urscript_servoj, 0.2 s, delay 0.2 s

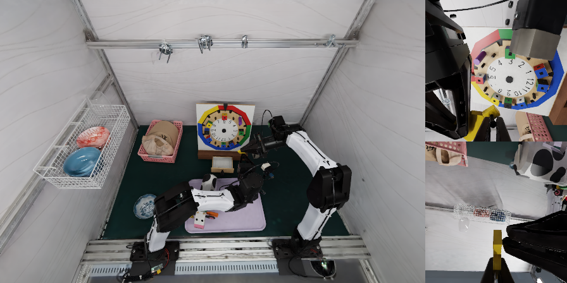R joints 14 105 95 -65 -73 94, 334 -79 279, -10 96 -26, -97 -15 -17, 5. L joints -67 113 72 41 -69 92, 321 -84 243, 100 1 -2, -2 1 -100, 5. Camera -121 64 881, 64 -1 -77, -2 -100 0
servoj([0.2517, 1.8299, 1.6566, -1.1288, -1.2820, 1.6425]) # right
rq_move(241) # right
servoj([-1.1728, 1.9758, 1.2601, 0.7229, -1.2045, 1.6076]) # left
rq_move(242) # left

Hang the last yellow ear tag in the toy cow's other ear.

servoj([0.2518, 1.8299, 1.6566, -1.1281, -1.2820, 1.6367]) # right
rq_move(255) # right
servoj([-1.1832, 1.9707, 1.2540, 0.7226, -1.2154, 1.6065]) # left
rq_move(200) # left
